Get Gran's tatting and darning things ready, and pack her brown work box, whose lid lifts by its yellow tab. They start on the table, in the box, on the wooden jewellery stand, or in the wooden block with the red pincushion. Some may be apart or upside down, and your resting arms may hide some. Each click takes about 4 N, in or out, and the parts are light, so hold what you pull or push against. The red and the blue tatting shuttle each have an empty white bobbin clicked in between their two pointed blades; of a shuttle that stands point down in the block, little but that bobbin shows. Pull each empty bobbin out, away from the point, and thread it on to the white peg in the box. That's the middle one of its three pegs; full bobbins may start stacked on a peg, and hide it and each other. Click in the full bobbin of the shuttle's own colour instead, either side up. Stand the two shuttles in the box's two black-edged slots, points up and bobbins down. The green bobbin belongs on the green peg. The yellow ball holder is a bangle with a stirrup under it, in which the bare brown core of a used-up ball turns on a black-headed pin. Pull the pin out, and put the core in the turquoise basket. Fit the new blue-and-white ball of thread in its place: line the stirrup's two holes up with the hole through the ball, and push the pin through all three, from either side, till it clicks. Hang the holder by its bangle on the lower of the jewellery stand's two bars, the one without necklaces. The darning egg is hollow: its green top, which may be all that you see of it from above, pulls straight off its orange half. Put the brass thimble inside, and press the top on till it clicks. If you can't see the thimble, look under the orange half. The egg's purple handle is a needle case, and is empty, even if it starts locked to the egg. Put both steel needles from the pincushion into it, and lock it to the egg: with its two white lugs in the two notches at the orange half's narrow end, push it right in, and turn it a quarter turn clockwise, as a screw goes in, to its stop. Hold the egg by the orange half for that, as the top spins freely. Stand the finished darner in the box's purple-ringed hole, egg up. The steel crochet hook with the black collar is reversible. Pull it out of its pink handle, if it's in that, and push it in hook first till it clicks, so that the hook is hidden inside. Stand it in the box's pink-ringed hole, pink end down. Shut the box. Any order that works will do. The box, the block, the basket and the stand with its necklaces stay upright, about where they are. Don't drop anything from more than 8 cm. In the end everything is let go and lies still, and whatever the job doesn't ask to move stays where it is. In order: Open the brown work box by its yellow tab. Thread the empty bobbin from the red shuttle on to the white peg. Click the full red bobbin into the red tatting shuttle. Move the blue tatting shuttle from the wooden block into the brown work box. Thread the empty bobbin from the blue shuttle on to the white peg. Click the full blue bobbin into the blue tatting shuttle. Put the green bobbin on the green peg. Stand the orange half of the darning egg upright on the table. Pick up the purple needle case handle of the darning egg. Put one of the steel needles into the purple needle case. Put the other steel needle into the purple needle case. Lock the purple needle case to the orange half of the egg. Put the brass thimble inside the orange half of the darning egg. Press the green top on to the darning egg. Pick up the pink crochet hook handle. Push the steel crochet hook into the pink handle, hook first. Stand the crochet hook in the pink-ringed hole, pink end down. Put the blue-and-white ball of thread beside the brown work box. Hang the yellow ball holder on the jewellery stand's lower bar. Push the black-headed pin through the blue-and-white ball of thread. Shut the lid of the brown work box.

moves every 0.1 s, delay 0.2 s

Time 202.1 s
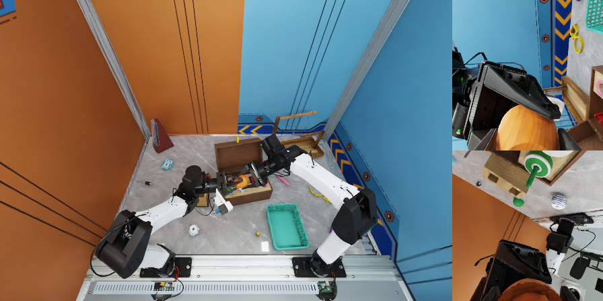C549 R514663346420557484543538418051 L516661345599507512492599511050

R501497503 L499503504498498501490
R501497503 L499503503498498501490
R501497503 L499503503498498501490
R502497503 L499503503498498501490
R501497503 L499503503498498501490
R501497502 L499503503498498501490
R501497502 L499503503498498501490
R501497502 L499503503498498501490
R501497502 L499503503498498501490
R500497502 L499503503498498501490
R500497501 L499503503
R500497501 L499503503
R501497502 L499503503
R501497502 L499503503
R501497502 L499503503
R501497502 L499503503
R501497502 L499503503
R501497502 L500503503
R501497501 L500503502
R501497501 L500503502
R501497501 L500503502
R501497501 L500503502498499500515
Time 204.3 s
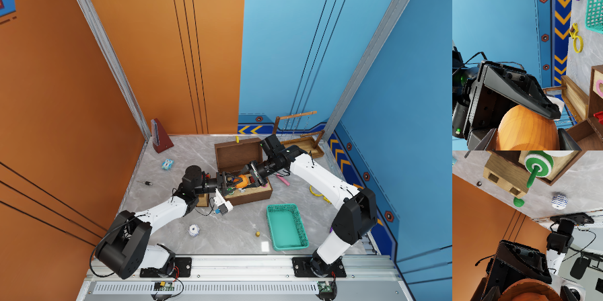C549 R513663346420557484543538418051 L516661345599507512491599510050

R501497501 L500503502498499500515
R501497501 L500503502498499500514
R500498500 L503499494501504499500
R499497499 L503498490502506499500
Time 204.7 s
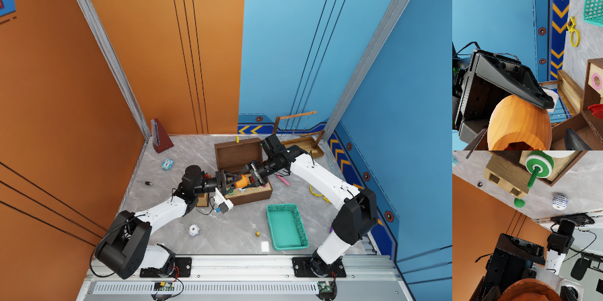C549 R514663346420558485542538418051 L514662348598509517490599507064

R499497499 L503498490502506499500
R498498498501499501490 L490497488502506499500
R498498498503498501490 L477496485502506499500
R494502495512492499490 L466497485499505499500
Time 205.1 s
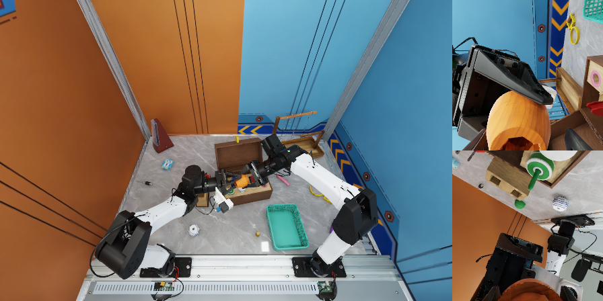C549 R514663346420558486542538418051 L514662349598509519489599506064

R491508493522486496490 L464496481498506499500
R487516490532479494490 L463498487489502498500
R484520488539475492490 L461503494480498497500
R484524489545471491490 L455508501469492496500
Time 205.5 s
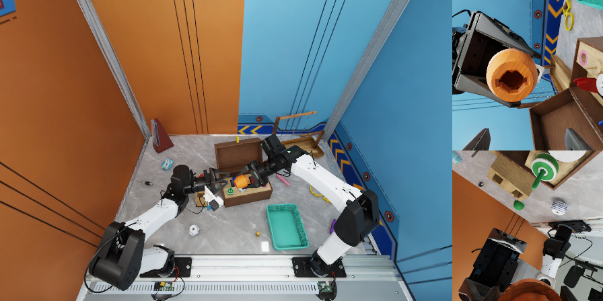C549 R514663346421560488545544422051 L503663351596511526488599501064

R483525492549469491490 L451512505462488494500
R483528494551467490490 L450511507458484492500
R482531496552466490490 L452507509458482489500
R482534497553466490490 L458505509459479487500
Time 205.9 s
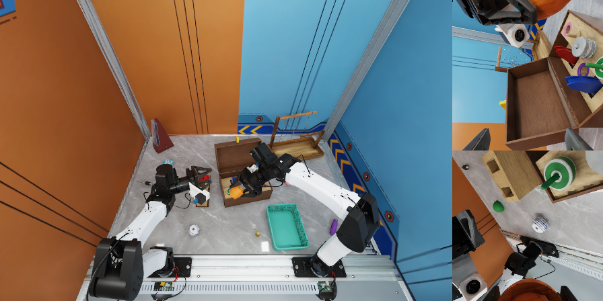C549 R509671338430571492569563464051 L482667358588521543494594466064

R481536498553465490490 L462506509459477486500
R480537500553465490490 L468509508460474485500
R477536502553465490490 L471509509460471484500
R477535503550467491490 L478510508462469483500
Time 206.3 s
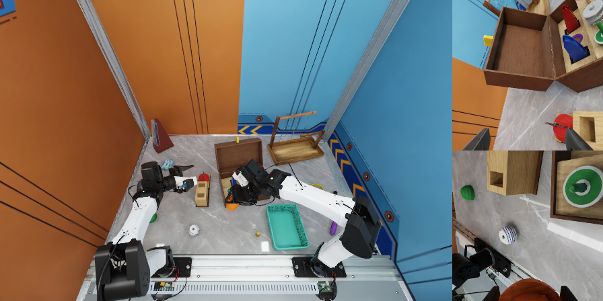C549 R505684333440580503579558519051 L464671364574535557519571432064

R476534504548468492490 L483509508464466483500
R477532506543472492490 L488508506468466484500
R478531506539475492490 L491506506471465485500
R481531507531482494490 L496503506477469486500
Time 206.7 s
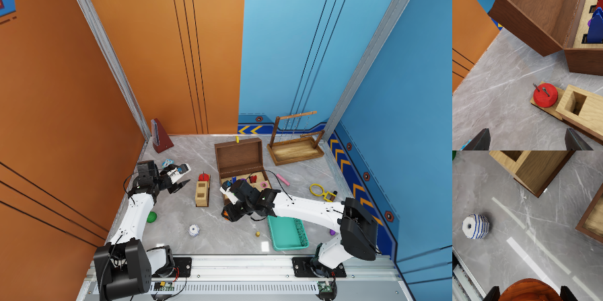C549 R502696329445581518568532566051 L454676367556553564555535424064

R485530507523487496490 L498500506481471487500
R488528509515492498490 L500499506485475488500
R489526509510496500490 L502497506488477489500
R490519506507497500490 L506494507494486492500
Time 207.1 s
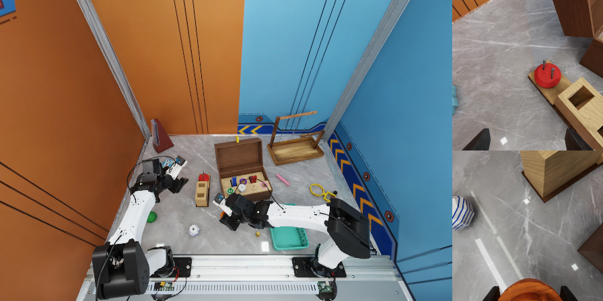C549 R499705329446579528555508583051 L450681367537567564582509443064

R492513504505498500490 L509490507499494494500
R492507503504498501490 L511488508503500495500
R493507502503499500490 L512486509506504496500
R495509500 L514485510507506496500
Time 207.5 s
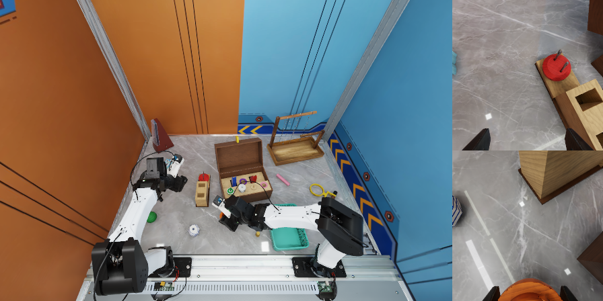C549 R498709331445577531553504584051 L447683366527574562592499461064

R496510500 L515485510507507496500
R496510500 L515485510507507496500
R496510500 L515485510508507496500
R496510500 L515484510508508496500
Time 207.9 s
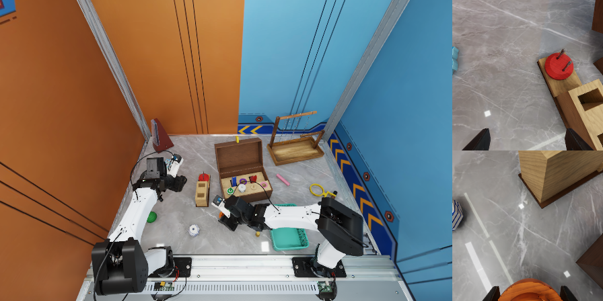C549 R497709331444577532553503584051 L447684366526575561593498463064

R496510500 L516484510508508496500
R497509500 L516484510508508496500
R498505500 L516484510508508496500
L516484510508508496500
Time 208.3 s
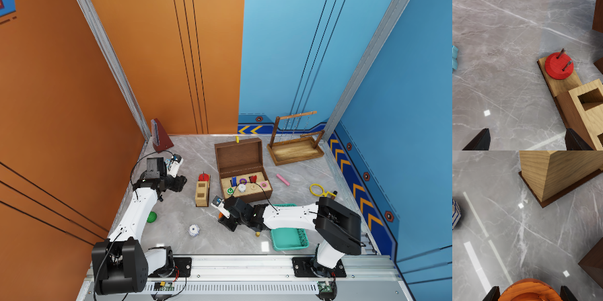C549 R497710331445577532553503585051 L447684366526575561593498463064

L516484510508508496500
L516484510508508496500
L516484510508508496500
L516484510508508496500
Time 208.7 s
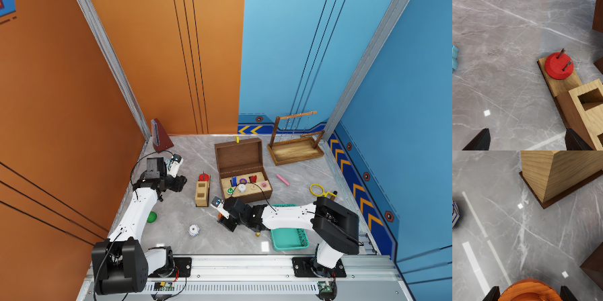C549 R496711332445577533553502585051 L447684366526575561593498463064

L515484510508508496500
L512486509507506497500
L508491506505505498500
L506495503503504499500
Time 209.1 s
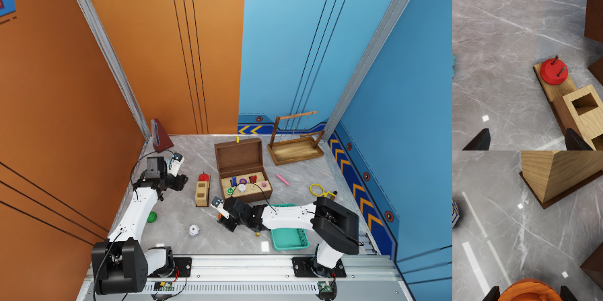C549 R496711332445577533553502585051 L449682367529572563592497460064

L505496503503503499500
L505496503503503499500
L505496503502503499500
L505497502502503499500
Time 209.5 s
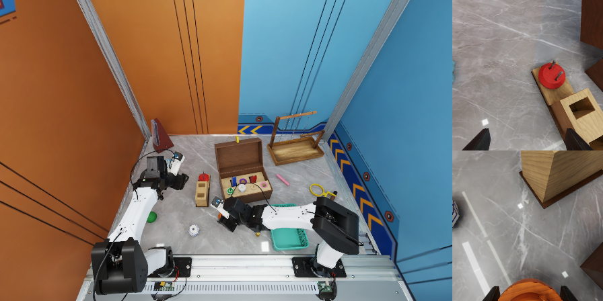C549 R496711331445577533553502585051 L449681368530571564591497459064

L505497502502503499500
L504497501502503499500
L504497501502503499500
R500502500500500501490 L504497501502503500500
R499504501 L504497502502503500500
R498506501 L504497502502502500500
R496506502 L504497501502502500500
R496502502 L504497502502502500500
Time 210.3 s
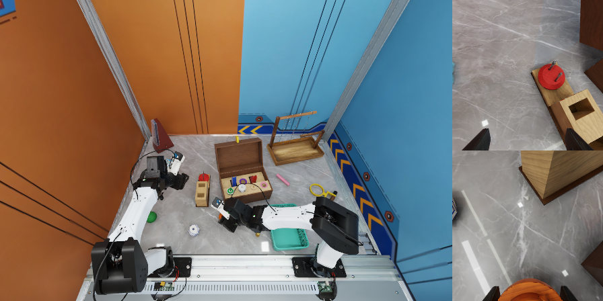C549 R497712331446577532553502585051 L449681368531571564591497459064

R497502501 L503497502
R497502501 L502497502
R498503501 L502497502
R500500500500500500490 L502497502
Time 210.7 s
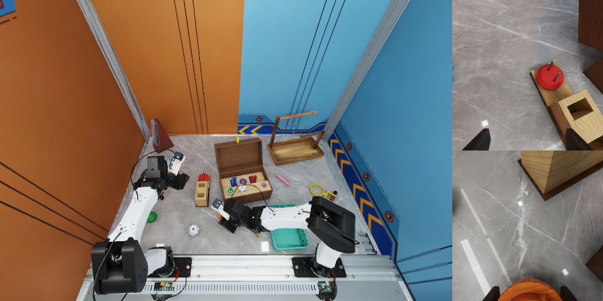C549 R497715331446577532553502585051 L450681368531571564591497458064

R500500500 L502497502
L502497502
L502497502
L502498501
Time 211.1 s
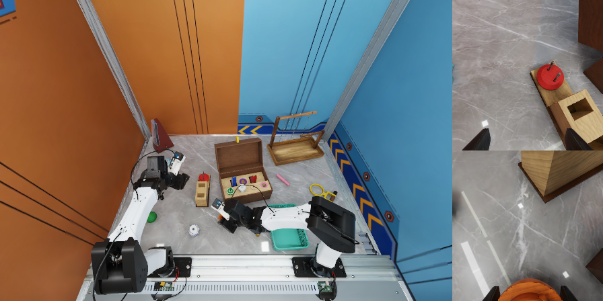C549 R496715331445576533553502585051 L450681368531570564591497458064

L502498501
hold
hold
hold
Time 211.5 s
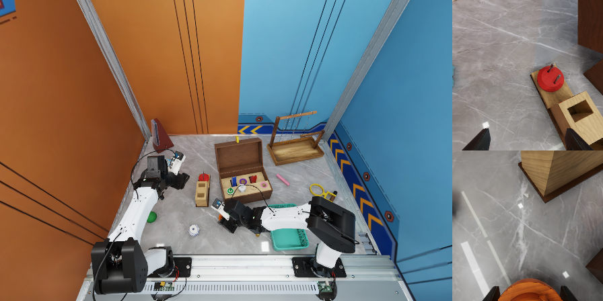C549 R496715331445577533553502585051 L450680369531570564591498458064

hold
hold
hold
hold
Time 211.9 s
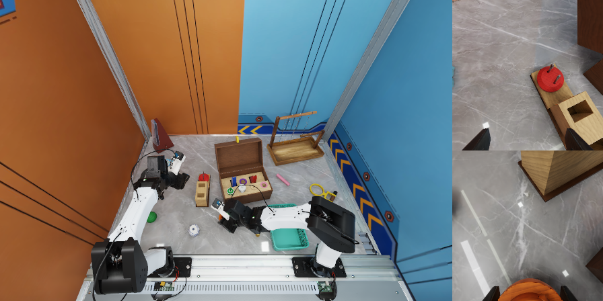C549 R497715331445577532553502585051 L450680369532570564591498458064

R500500500500500501520
R500500500500500501520
R500500500500500501518
hold
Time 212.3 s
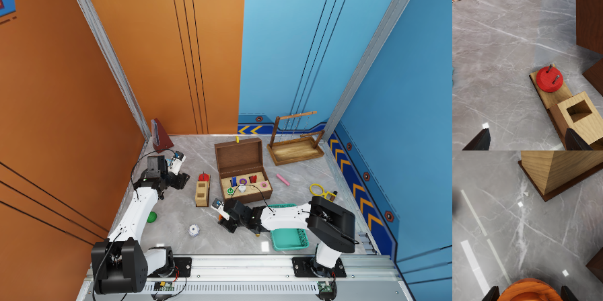C549 R497715331445577532553502585061 L451680369532570564590498457064

R499497500
R499495500
R501481502
R503466503501501501500
R514453507501502502500
R523440510502503504500
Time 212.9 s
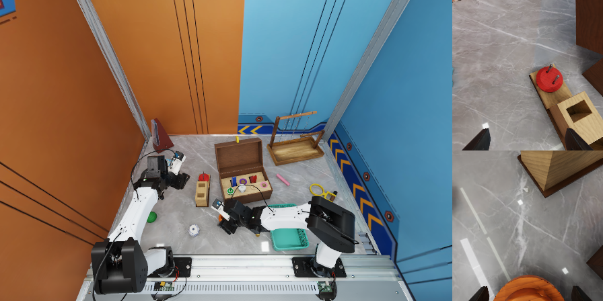C549 R498715331447579532553501585070 L451680369532570564590498457064

R539439513501505503500
R550443514500506500500
R557450510499507498500
R561453506498507497500
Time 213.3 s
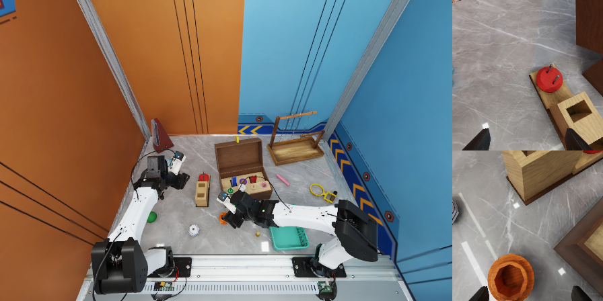C549 R505700334447577535557501582070 L451680369532570564590498457064

R567457503497510496500
R572459501497512496500
R577463499496515496500
R580467496495516495500
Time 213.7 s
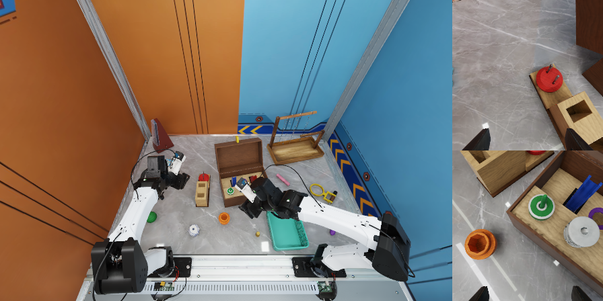C549 R524685339453578541566500575070 L451680369532570564590498457064

R581471494494518495500
R581474491494519495500
R582478488493520495474
R582480486492521496474
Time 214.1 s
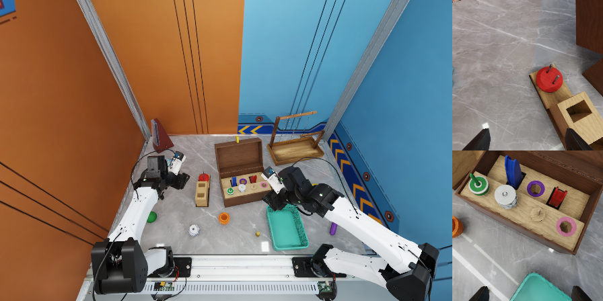C549 R549674341466581548581499559070 L451680369532570564590498457064

R578485484492521497486
R573489482492520498500
R567494479492519499500
R562496479492519499500
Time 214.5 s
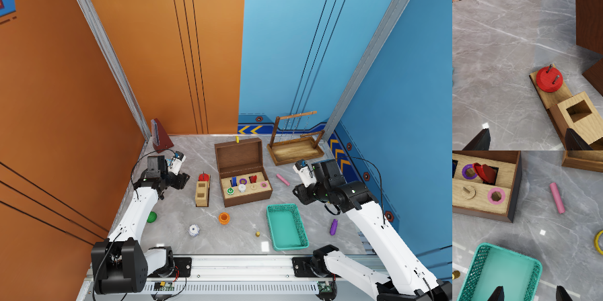C549 R577667340484585550595498533045 L451680369532570564590498457064

R559500479493520500500
R558504479494521501500
R559513477493525502500
R559521476493527503500
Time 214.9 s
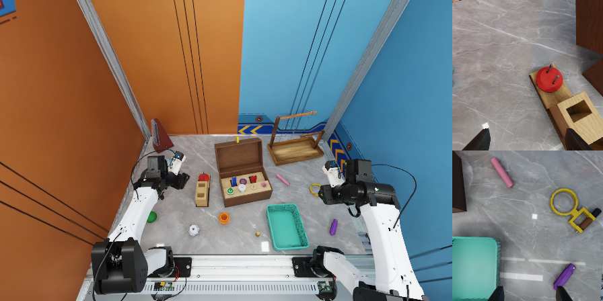C549 R601667334501589545600498503045 L451680369532570564590498457064

R552537474493529504500
R545551471493530505500
R526556475496525504500
R513553479499522501500
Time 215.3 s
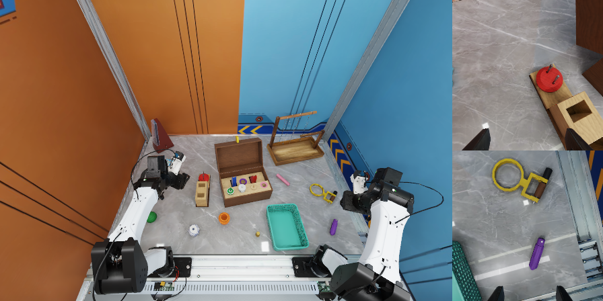C549 R621676325511594533595500468045 L451680369532570564590498457064

R497550484502516499500
R488547486503513497500
R488541490504510497500
R491535495504508497500
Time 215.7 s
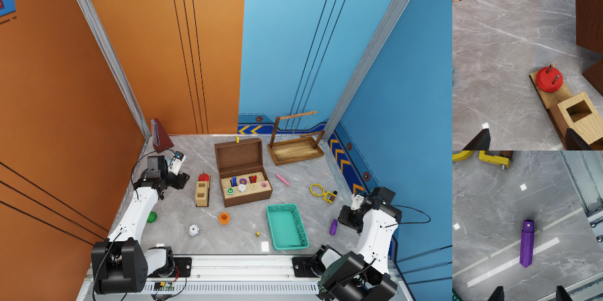C549 R622696316511597523587502450045 L451680369532570564590498457064

R500528502504507497500
R506524508504505497500
R508514509504504497500
R507506507504503497500
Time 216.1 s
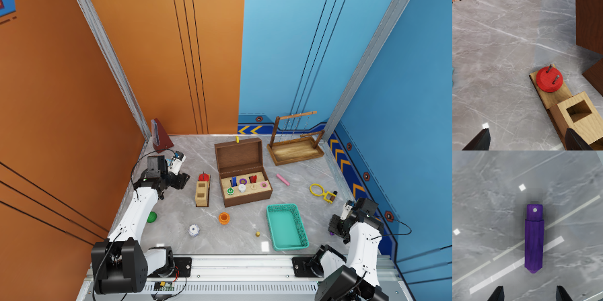C549 R617707313513596524584502446045 L451680369532570564590498457064

R505500506504502497500
R503500503503502498500
R502501501
hold
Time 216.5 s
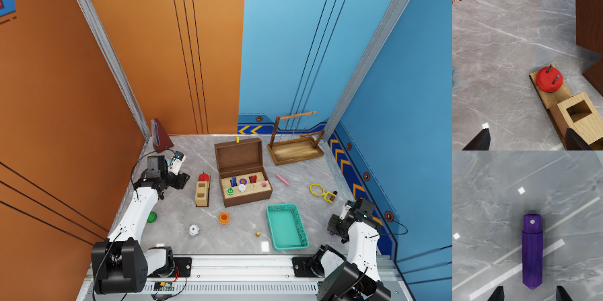C549 R619710315515596525583501444045 L451680369532570564590498457064

hold
hold
R503509501 L510498504493498500484
R505516502 L520495507485495501484
R506521504501502499500 L531503512477492503466
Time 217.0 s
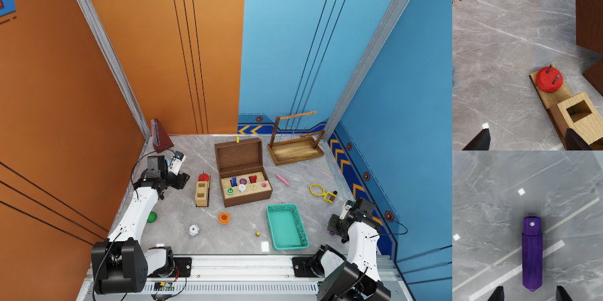C549 R619710315516595526583501444045 L451680369532570564590498457061

R508520507503501498500 L532520509470487506475
R508512507503501498500 L527544503467484510487
R507504507503501497500 L521558499468482513500
R506498506503501497500 L510557496474484513500
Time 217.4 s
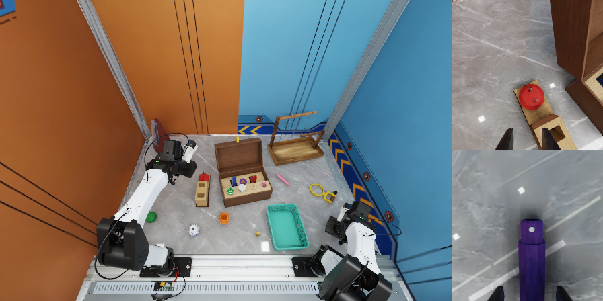C549 R619717315515596525583502444045 L465675377531578555590494458025

R504499503 L502551497480486512500
R502500501501501499460 L494540498487489509500
R501501500501501500460 L491534501492492507500
R501501499500500500478 L491525499495494505500
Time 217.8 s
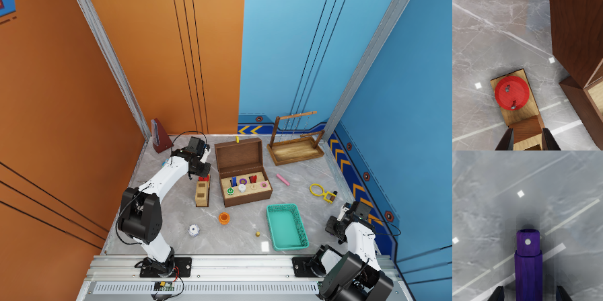C549 R621717316517595526582501443034 L474689378519591538594494467025

R501501499500500500481 L492519498496496504500
R500501500500500500482 L492517496496496504500
R500501500500500500481 L492517494495497504500
R500500500 L492517493495497504500
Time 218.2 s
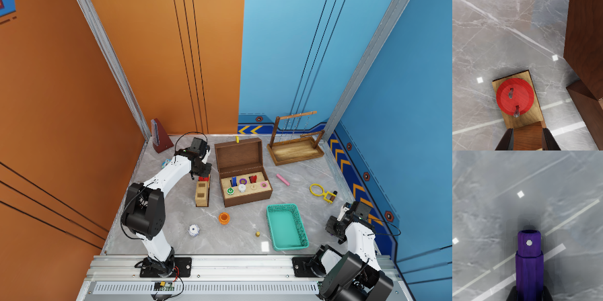C549 R621717317517595527582501443019 L473692380516591538595495471025

R501499500 L492518493494497504500
R500487500 L492518493494497504500
R499475501 L492518493494497504500
R496460508502498500490 L492518493494497504500
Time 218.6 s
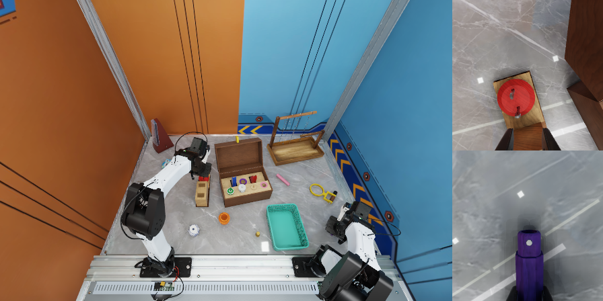C549 R621717316517595526582501443019 L473692380516591538596495471025

R494449515504497499490 L492518493494497504500
R487443521504494500490 L493516493495498503500
R482441523504494501490 L494512492496499502500
R477441525506492502490 L496507494497499501500
